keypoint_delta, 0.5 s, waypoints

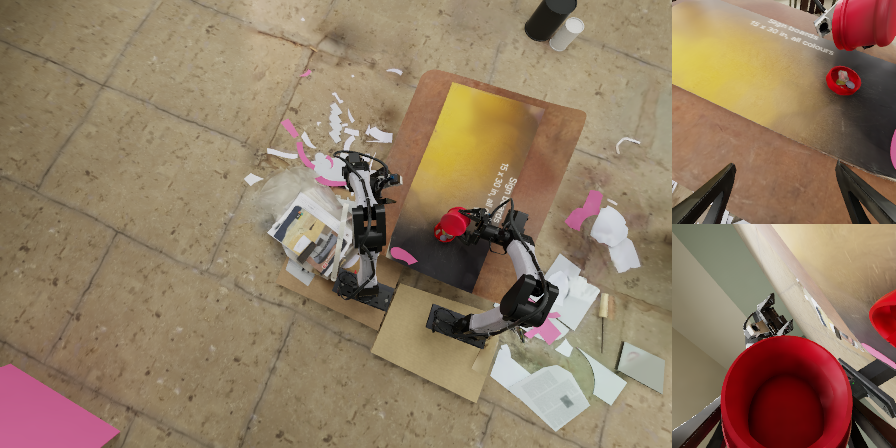R 437 1111 234, -90 19 40, -8 82 -57, 84. L 219 1160 368, 86 51 -1, -1 0 -100, 91. Camera 1239, 0 98 20, 100 0 0

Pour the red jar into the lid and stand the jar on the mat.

R490492480467528432562495616 L500500500500500495500500504
